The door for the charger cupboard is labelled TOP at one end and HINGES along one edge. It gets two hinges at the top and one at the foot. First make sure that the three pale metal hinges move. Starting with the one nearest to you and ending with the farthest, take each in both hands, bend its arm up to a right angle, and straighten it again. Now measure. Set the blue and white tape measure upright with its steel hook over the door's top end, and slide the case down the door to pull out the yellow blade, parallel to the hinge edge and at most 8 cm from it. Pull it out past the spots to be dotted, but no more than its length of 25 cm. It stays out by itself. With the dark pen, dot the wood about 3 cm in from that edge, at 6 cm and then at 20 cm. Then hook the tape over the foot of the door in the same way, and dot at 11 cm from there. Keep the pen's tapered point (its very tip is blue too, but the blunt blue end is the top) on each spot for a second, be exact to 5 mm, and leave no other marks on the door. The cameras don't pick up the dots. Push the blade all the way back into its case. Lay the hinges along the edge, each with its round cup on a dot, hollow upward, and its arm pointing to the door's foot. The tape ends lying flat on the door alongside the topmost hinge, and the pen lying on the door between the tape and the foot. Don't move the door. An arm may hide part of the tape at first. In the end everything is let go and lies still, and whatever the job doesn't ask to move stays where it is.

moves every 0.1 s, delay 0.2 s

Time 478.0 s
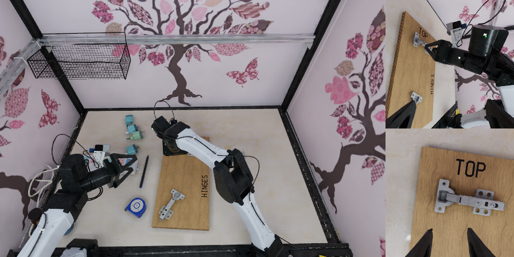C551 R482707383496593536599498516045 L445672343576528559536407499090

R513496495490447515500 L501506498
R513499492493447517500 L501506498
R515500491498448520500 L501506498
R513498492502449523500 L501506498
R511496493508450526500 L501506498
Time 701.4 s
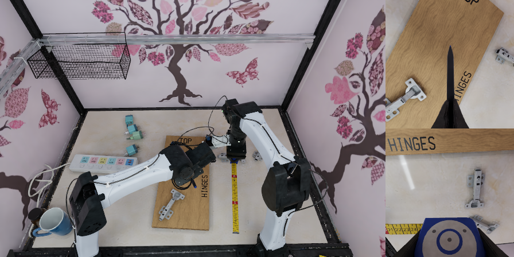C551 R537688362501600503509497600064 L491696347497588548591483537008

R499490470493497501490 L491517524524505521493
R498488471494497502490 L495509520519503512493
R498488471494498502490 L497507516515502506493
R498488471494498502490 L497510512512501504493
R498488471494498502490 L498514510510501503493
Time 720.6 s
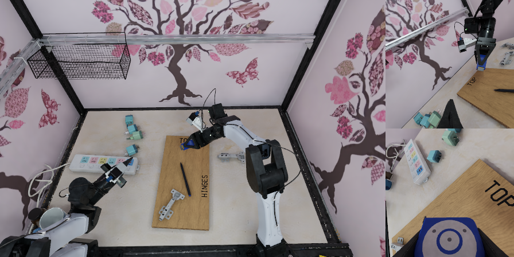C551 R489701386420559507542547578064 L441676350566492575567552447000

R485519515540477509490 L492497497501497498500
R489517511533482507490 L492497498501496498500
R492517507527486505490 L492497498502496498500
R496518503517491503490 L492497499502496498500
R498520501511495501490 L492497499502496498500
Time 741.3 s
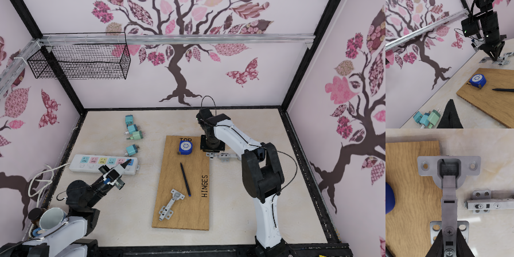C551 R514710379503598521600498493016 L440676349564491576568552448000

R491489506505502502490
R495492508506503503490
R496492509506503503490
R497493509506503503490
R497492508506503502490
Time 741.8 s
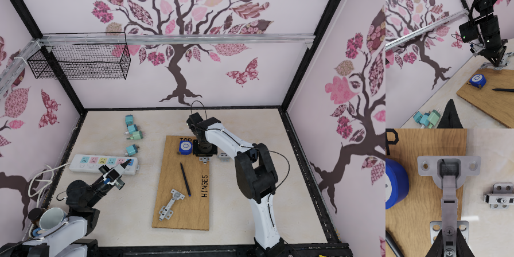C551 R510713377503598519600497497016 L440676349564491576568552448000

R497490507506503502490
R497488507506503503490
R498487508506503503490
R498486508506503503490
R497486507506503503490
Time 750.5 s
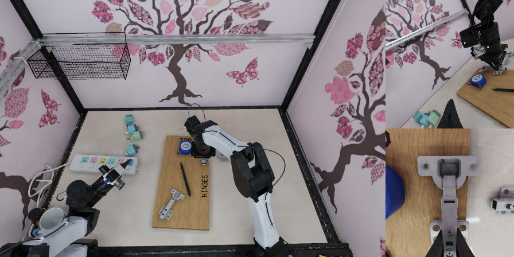C551 R510718378506598521600495493016 L440676349564491576568552448000

R494494505504501503490
R494493504504500503490
R494493504503500503490
R495492503503500502490
R495492502502500502490
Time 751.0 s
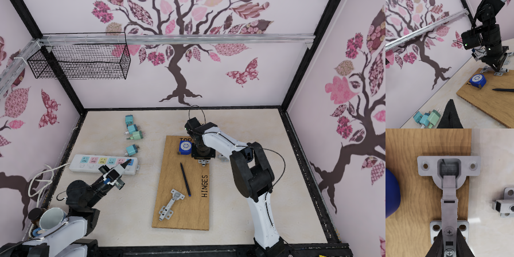C551 R510719379506598521600495493016 L440676349564491576568552448000

R495492502502500502490
R495492503502500502490
R495492503503500502490
R495492502502500502490
R495492502502500502490
R495492503502500502490
R495492503502500502490
R495492502502500502490
R495492502502500502490
R495492502502500502490
R495492502502500502490
R495492502502500502490
R495492503502500502490
R495492503502500502490
R496492503502500502490
R496492503502501502490
R497492503502501502490
R497492503502500502490
R497492503502500502490
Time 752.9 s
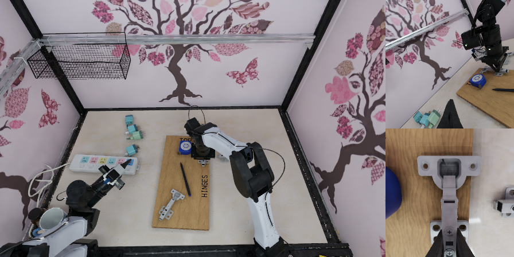C551 R509719378506598521600496493016 L440676349564491576568552448000

R497492503502500502490
R497492503502500502490
R497492503502500502490
R496494503502500502490
R496496503502500502490
R496498503502500502490
R496500503
R497501502
R498503501
R499503501
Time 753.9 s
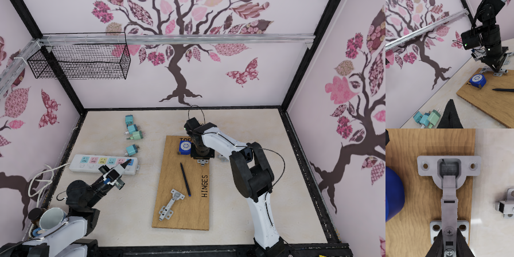C551 R508719379505597522600497493016 L440676349564491576568552448000

R500504500
R500504499
R500504498
R501504498
R501504498
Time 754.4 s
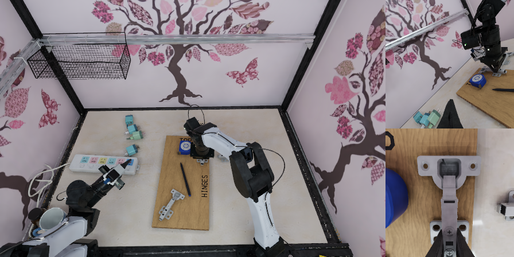C551 R508719380504597523600498493016 L440676349564491576568552448000

R501504498
R501503498
R501503498
R500503499
R500502499
hold
hold
R500502499
R500502499
R500502499
hold
R500502499
hold
R501501499
R501501499
R501501499
R501501499
R501501499
hold
R501501499
R501501499
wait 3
R501501498
R500497499501500500490
R500493500501500501490
R500493500501500501527
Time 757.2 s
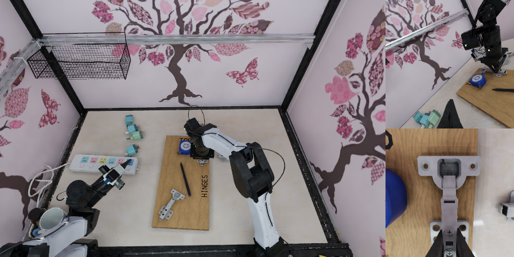C551 R508720380504597524600498493016 L440676349564491576568552448000

R500493500501500500527
R500493500501500500521
R499492500
R499492500
R499492500
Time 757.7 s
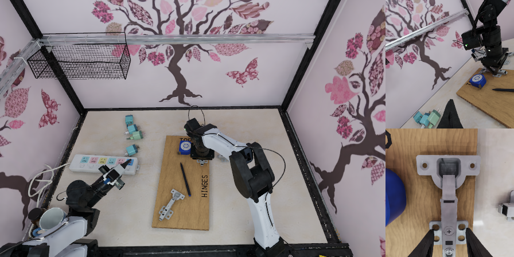C551 R508720379504597524600498492042 L440676349564491576568552448000

R499485499
R499478498502500501500
R499461493
R498445490
R497444491503501502500
R498450493503501502500
R505470495500506502500
R510484498497510503500
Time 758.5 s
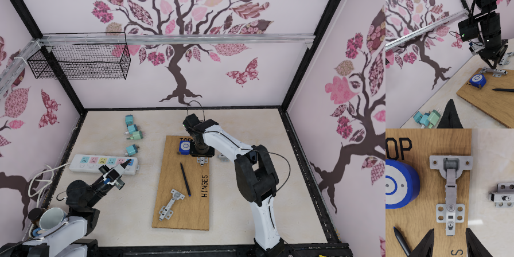C551 R507707377502597526600500494042 L440676349564491576568552448000

R517491503495520507500
R522492508494529511500
R529493512493537513500
R530495512491541514500
R529497509489543515500
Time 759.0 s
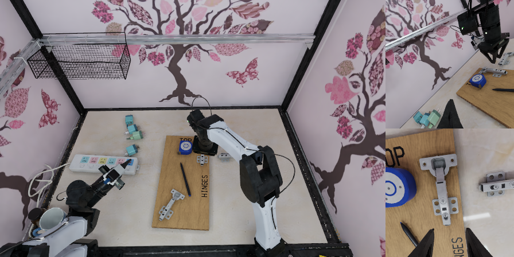C551 R513705377500598520595506471042 L440676349564491576568552448000

R527501507488543515500
R527503505487544515500
R527504504486544514500
R526502504486544514500
R526500504486544514500
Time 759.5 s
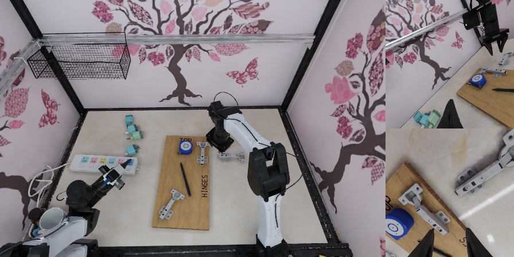C551 R525704381491599512565515425042 L440676349564491576568552448000

R526500503485543514500
R525501502484543514500
R521502501485537512500
R517503499486532510500
R509505498489522507500
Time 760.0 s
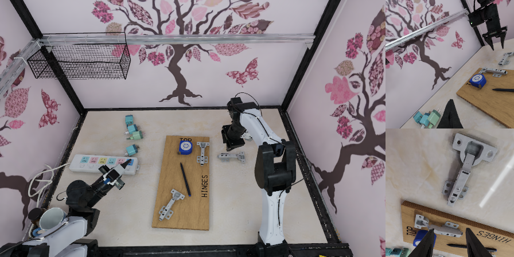C551 R537705383480598505516509402042 L440676349564491576568552448000

R503508498492514505500
R499512499494508503500
R498517498494505502500
R499519497494504501500
R500519497494503501500
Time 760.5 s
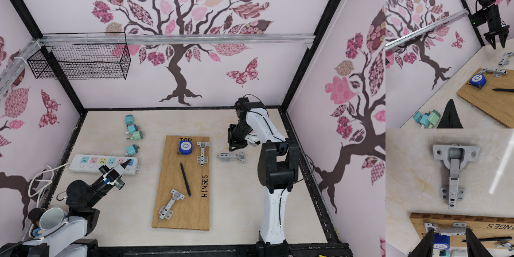C551 R538706384475597504498503400042 L440676349564491576568552448000

R501513498495502501500
R501509498496502501500
R501507498496501501500
R501506498497501500500
R501507497496501500500
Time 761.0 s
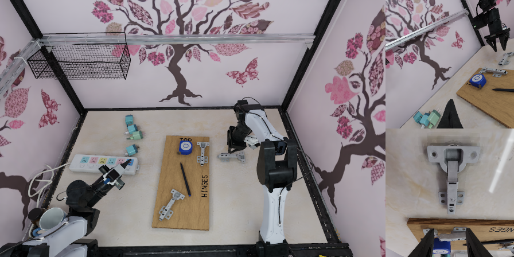C551 R538709384475597502497502400042 L440676349564491576568552448000

R501507497496501500500
R502507497496502500500
R502506497496502500500
R502507497496502500500
R502507497496501500500
R503506497496501500500
R502507497496501500500
R502507497496501500500
R502506497496501500500
R503507497496501500500
R502507497496501500500
R502507497496501500500
R502506497496501500500
R502507497496501500500
R502507497496501500500
R502507497496501500500
R502507497496501500500
R502507497496501500500
R502505497497501500500
R501502498
hold
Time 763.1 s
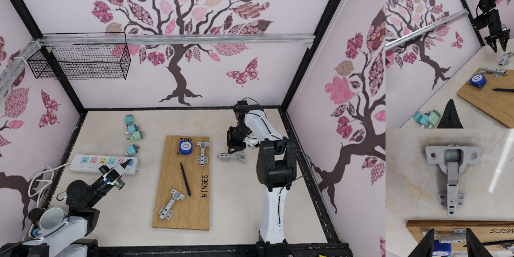C551 R538711383475597500497500400042 L440676349564491576568552448000

R500498499
R500502499
R500506498
R498514498501501501500
R497521498
R495524501
R493522505504501501500
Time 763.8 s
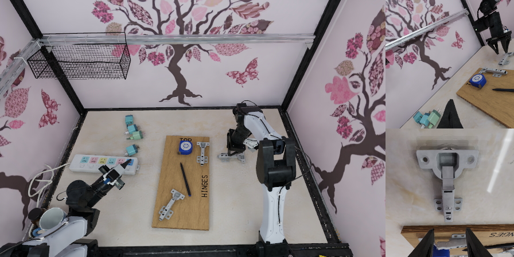C551 R538716381475597498496497400042 L440676349564491576568552448000

R492520507504501501500
R491520506503500501500
R492516505
R494511504
R496506502
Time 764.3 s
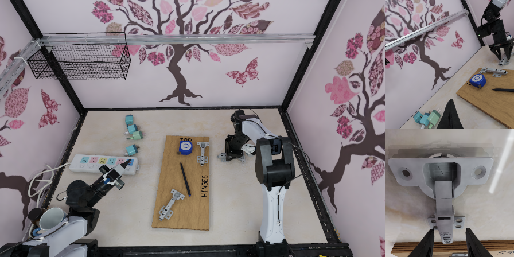C551 R537723382475597500495499400042 L440676349564491576568552448000

R496503502
R496503500
R497503499
R497503499
R497503499
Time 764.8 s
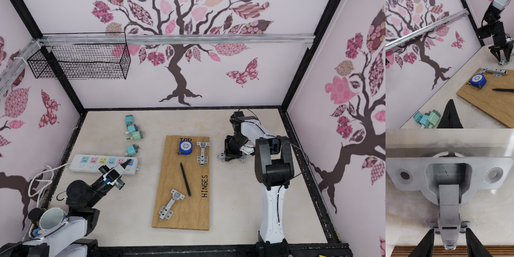C551 R537725383474597502495500400042 L440676349564491576568552448000

R497503499
R497503499
R497503499
R497503499
R497503499
R497502499
R497501499
R497501499500500500460
R498501499500500500460
R499501499500500499482
R500501499500500499485
R501501499500500499485
R501501499500500499485
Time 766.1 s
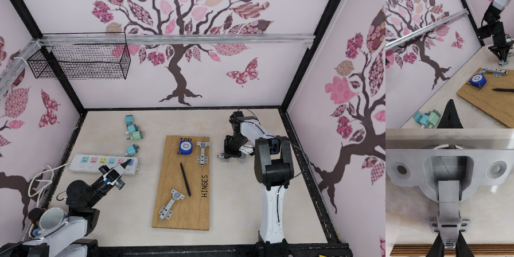C551 R536725383473596502495500400016 L440676349564491576568552448000

R501501499
hold
hold
R501501499
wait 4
R500488500502500500490
R500475502504500500490
R500461501504500500490
R500447501504500500490
R500444502505500500490
R500444504506499500490
R493452494505494500490
R486459486504489499490
R472459470504479499490
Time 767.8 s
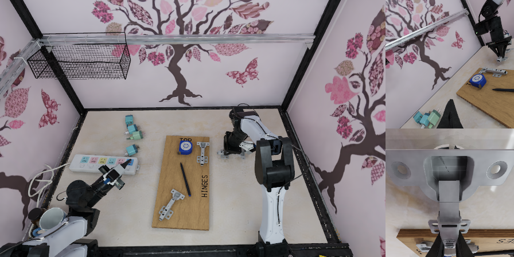C551 R534716383473596502496500400016 L440676349564491576568552448000

R463455460505471499490
R459458447505464499490
R460464439504460498490
R467472433504458498490
R472477433503458498490
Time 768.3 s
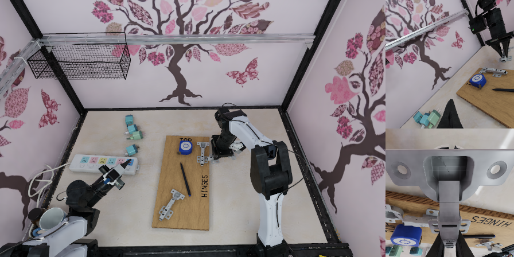C551 R517708367475597493532501405016 L440676349564491576568552448000

R479478433504457499490
R483479434504457500490
R490482434504456501490
R494485434503456501490
R500491437502457501490
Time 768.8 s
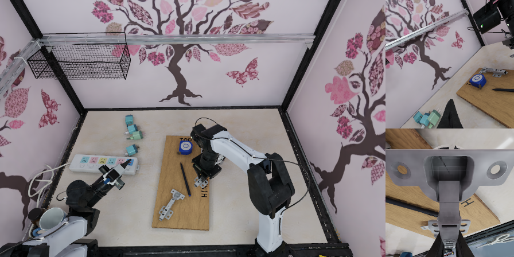C551 R505706341483597481574500432016 L440676349564491576568552448000

R504495440501458501490
R508497451501464501490
R509497462501470502490
R508497480502480502490
R506497491502487502490
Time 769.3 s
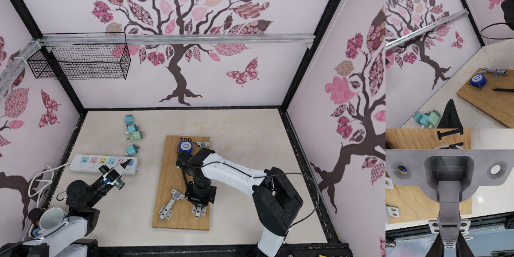C551 R503709313497596472598498482016 L440676349564491576568552448000

R503499500503493502490
R502501503503496502490
R501501503502497502490
R501499503502498501490
R501497503
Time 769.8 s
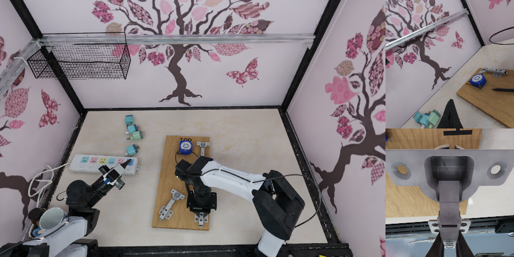C551 R505712310499596472600498491016 L440676349564491576568552448000

R501496503
R502495502
R502495502
R502495502
R503495501
